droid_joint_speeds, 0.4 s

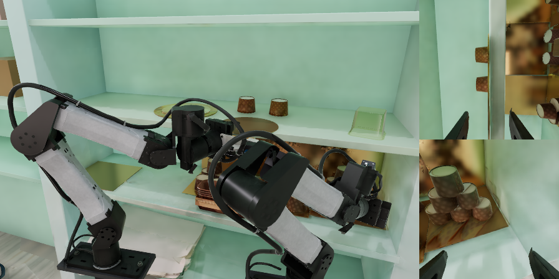R joints -43 47 10 13 -14 -7, 240 -397 120, 82 -42 -39, -46 -89 1, 91. L joints -70 63 36 25 -42 91, 226 -50 304, 89 -46 -1, 0 2 -100, 42. Camera -522 -154 553, 92 21 -34, 23 -97 0

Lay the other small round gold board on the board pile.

[0.00, 0.00, 0.00, 0.00, 0.00, 0.00, 0.01, 0.00, 0.00, 0.00, 0.02, 0.00, -0.01, 0.63]
